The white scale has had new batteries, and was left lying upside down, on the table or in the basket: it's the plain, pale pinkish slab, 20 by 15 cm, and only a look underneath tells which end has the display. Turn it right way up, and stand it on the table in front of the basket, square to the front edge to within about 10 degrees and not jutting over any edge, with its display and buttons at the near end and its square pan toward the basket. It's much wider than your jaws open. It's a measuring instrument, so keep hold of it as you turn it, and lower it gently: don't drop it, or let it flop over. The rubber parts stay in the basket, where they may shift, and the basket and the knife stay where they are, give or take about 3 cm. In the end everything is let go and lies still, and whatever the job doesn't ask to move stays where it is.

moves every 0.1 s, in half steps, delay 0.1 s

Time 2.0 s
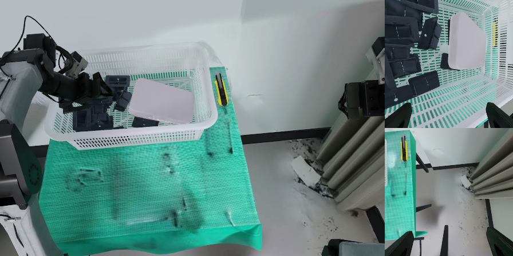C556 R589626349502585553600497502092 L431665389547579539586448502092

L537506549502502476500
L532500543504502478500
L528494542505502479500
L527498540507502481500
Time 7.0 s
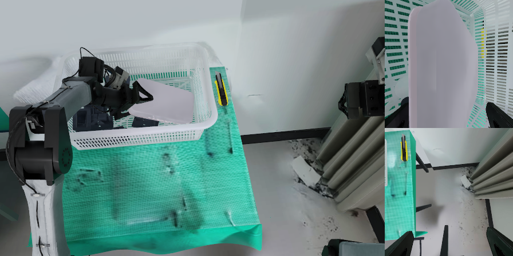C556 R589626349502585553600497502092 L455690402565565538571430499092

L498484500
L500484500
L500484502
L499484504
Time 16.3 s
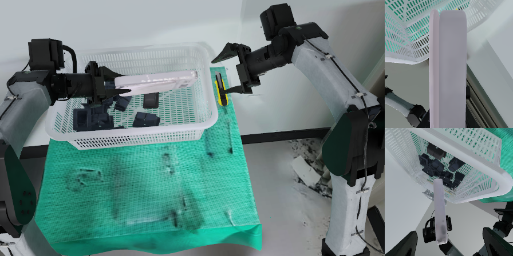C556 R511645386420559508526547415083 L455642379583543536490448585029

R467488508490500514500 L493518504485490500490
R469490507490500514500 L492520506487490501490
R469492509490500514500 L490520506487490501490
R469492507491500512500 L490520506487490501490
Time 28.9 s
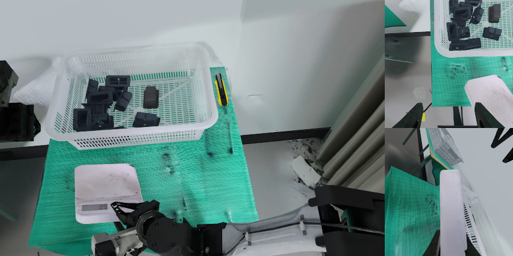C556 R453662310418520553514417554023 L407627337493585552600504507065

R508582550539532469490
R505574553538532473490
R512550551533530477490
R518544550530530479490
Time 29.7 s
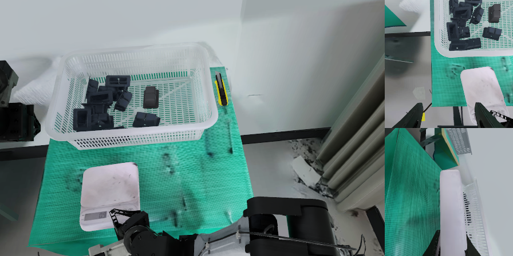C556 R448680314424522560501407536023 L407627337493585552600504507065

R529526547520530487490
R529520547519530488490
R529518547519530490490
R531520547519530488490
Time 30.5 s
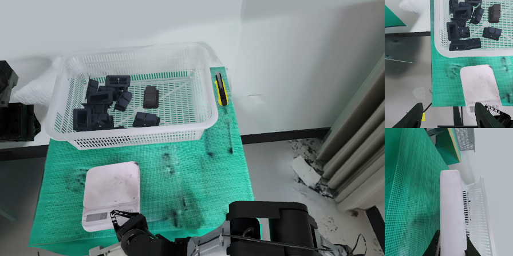C556 R447685315426522563498405531023 L407627337493585552600504507065

R535508542515528491490
R535508542513528491490
R535508540513528491490
R534506538512526493490
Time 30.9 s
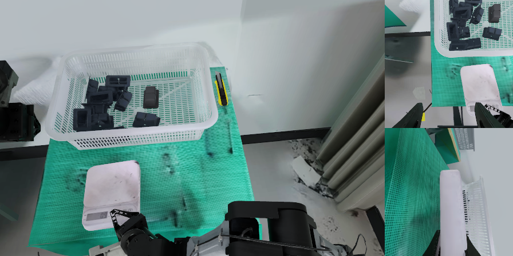C556 R447686317427522565497404529023 L407627337493585552600504507065

R529502532510522494490
R523500522507518498490
R518496517504514499490
R514498510504510499490
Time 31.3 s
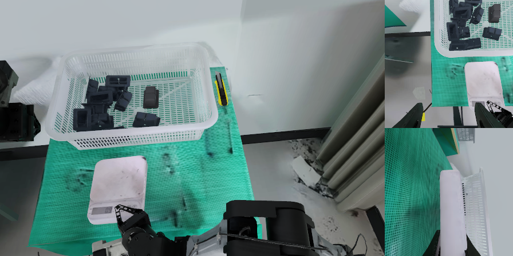C556 R450686320433521571497403526023 L407627337493585552600504507065

R509500506502506500490
R506502501
R502504499
R502504499
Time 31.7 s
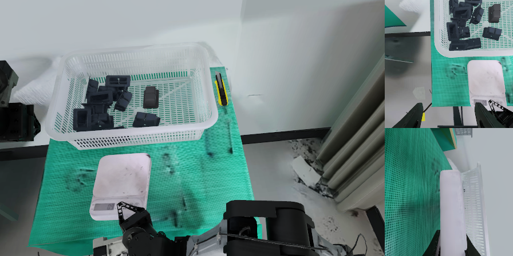C556 R451685321435519573499403524023 L407627337493585552600504507065

R500506498
R501506496
R501506496
R500504498
R500504498
R500504498
R500504498
R501510502
R502514509500496500490
R502520515498494500490
R506524518499492498490
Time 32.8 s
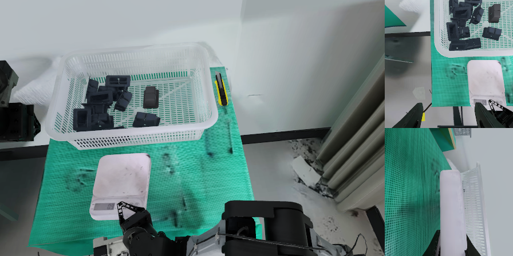C556 R451686322434518573500403525023 L407627337493585552600503507065

R504524516501492496490
R500522508501492496490
R498520500501492496490
R497520495501494496490
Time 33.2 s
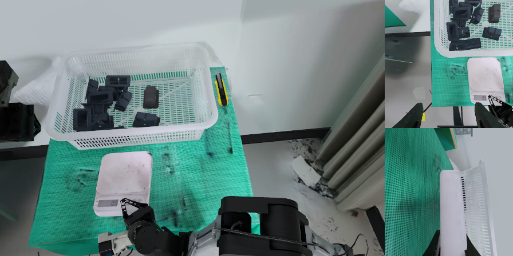C556 R452689324433518572500403525023 L407627337493585552600503507065

R497516495501494494509
R499516498500494494500
R499516498494494492514
R497518497488494491513
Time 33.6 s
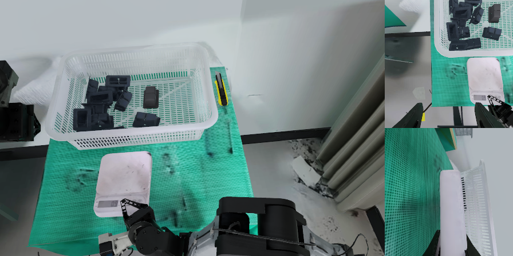C556 R452689324433518572499403524029 L407627337493585552600503507065

R497518497481496493513
R494502499473498501506
R488488497469498509510
R481472495465498516508
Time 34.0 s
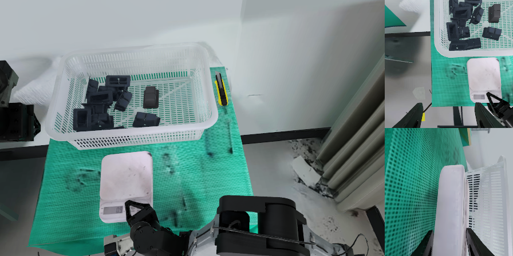C556 R454696325436531570490406532045 L407627337493585552600503507065

R483478496461496515512
R484484492459496514508
R482490489456494511512
R481498485452494510509
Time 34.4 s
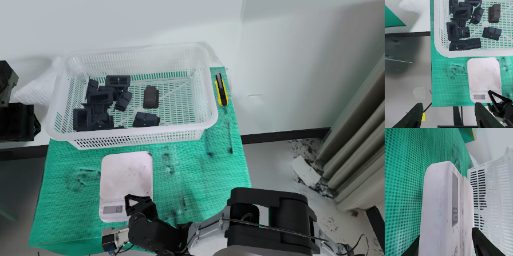C556 R454695327438540567494412546060 L407627337493585552600503507065

R484502475456492509509
R484506465461492508505
R485508455469490507500
R488510449476490506500
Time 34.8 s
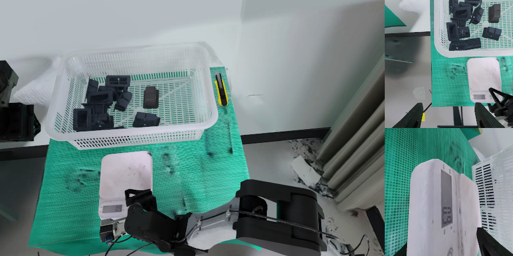C556 R454695328438547563497418558068 L407627337493585552600503507065

R490510444481488503500
R492510436483488502500
R493510432484486500500
R495512431485488500500
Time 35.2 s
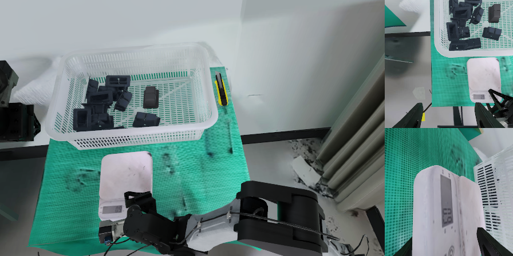C556 R453695325437547562499420560068 L407627337493585552600503507065

R501498432490490499500
R503488431494490499500
R507460434496492499500
R508434444500494500500
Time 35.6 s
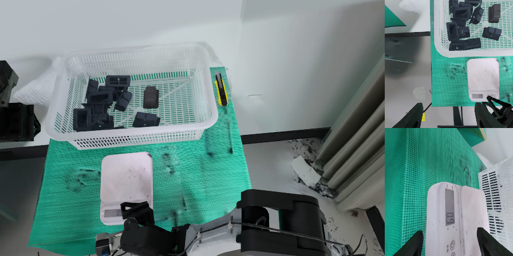C556 R452695316435549558494421561068 L407627337493585552600503507065

R508398467
R506376483
R512374511496508507500
R514370533493512513500
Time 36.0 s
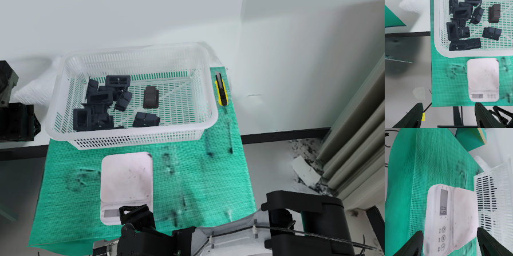C556 R454682313436551558492420560068 L407627337493585552600503507065

R528400553489518512500
R538428570487522511500
R543452575485522509500
R529466547488514507500
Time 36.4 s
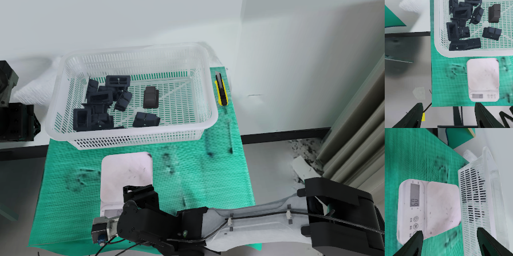C556 R461671324442551564500422563068 L407627337493585552600503507065

R528464542487512509500
R532462545485512509500
R538458559483516510500
R528460544485512511500
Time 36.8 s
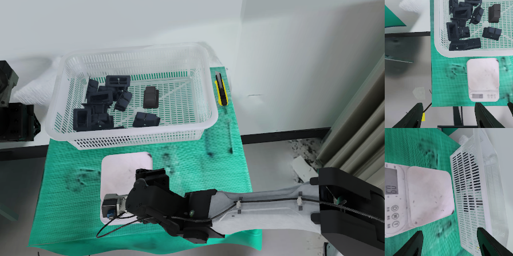C556 R468669333449554567506424565068 L407627337493585552600503507065

R524458541486510513500
R528458542484510513500
R539456556485514511500
R528458542487512511500
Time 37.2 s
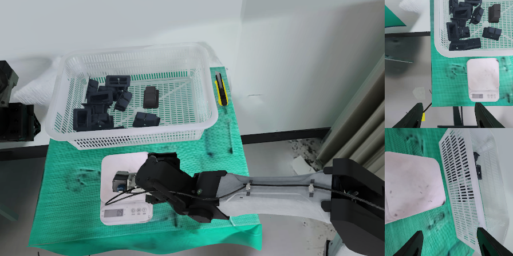C556 R474667343455557569513428568068 L407627337493585552600503507065

R527456540488512514500
R530460543486512513500
R539458551484514513500
R529458540489512512500
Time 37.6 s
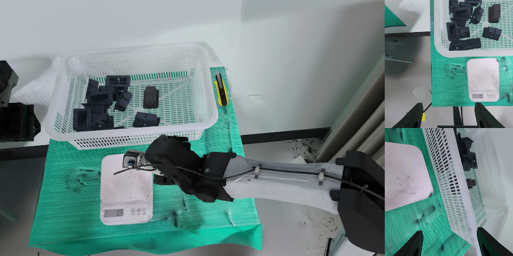C556 R481664352461559571520431569068 L407627337493585552600503507065

R521460530490508514500
R517464523491506512500
R521468524489506510500
R517466521491506510500
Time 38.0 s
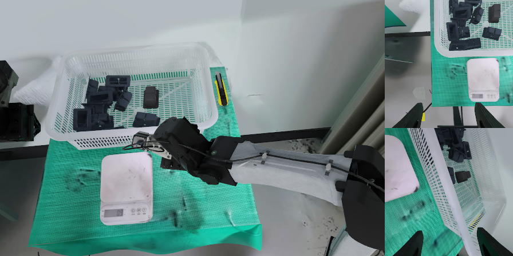C556 R486662359465560571526433570068 L407627337493585552600503507065

R511468513491504510500
R508472508491502510500
R507474506493502511500
R507476506493500511500
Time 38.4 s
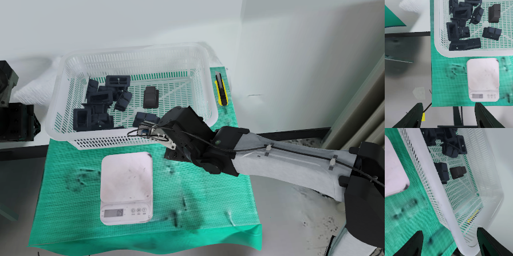C556 R488660362466561572529434570068 L407627337493585552600503507065

R507476504494500509500
R507474506494502509500
R504474501494500509500
R499476498494500509500
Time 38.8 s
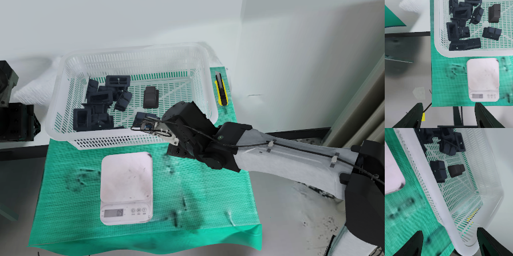C556 R490660364467561572530435569068 L407627337493585552600503507065

R498480493494498509500
R498480493494498509500
R498482493494498507500
R498480493496498507500
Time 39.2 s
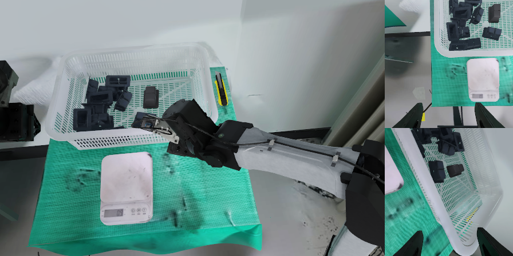C556 R490659364467562571531436570068 L407627337493585552600503507065

R496480493498498508500
R497484495499500506500
R499490498
hold
